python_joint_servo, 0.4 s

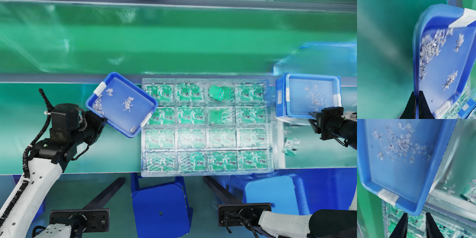R joints -36 109 90 -55 -15 46, 368 -526 132, 37 4 -93, -91 -16 -37, 24. L joints -8 94 55 -24 15 -67, 364 215 76, 40 -32 -86, 71 -48 51, 4. Camera 295 -2 816, 10 -7 -99, -1 -100 7
right.servo_j([-0.632, 1.903, 1.572, -0.955, -0.260, 0.803])
right.gripper.move(0.024)
left.servo_j([-0.135, 1.647, 0.959, -0.416, 0.265, -1.167])
left.gripper.move(0.004)

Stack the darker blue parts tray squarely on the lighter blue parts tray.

right.servo_j([-0.506, 1.738, 1.467, -1.086, -0.364, 0.656])
left.servo_j([-0.195, 1.639, 1.039, -0.504, 0.397, -0.929])
left.gripper.move(0.000)
